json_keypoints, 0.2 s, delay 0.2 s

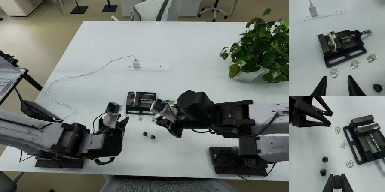R 107 -40 102, 22 70 -68, 95 -30 0, 15. L 128 110 78, 80 -36 -48, -41 -91 2, 37. Camera -83 5 563, 56 3 -83, 3 -100 -1
{"right": {"points": [80.7, -123.6, 184.7, 89.9, -34.9, 102.5, 123.3, -45.3, 102.4]}, "left": {"points": [32.0, 153.3, 136.3, 116.0, 83.6, 78.9, 139.2, 135.5, 77.9]}}

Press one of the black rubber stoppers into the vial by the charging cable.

{"right": {"points": [93.0, -139.8, 192.0, 85.5, -37.7, 127.7, 114.3, -39.6, 127.8]}, "left": {"points": [30.6, 160.9, 109.2, 115.4, 92.4, 51.6, 138.6, 143.9, 52.3]}}
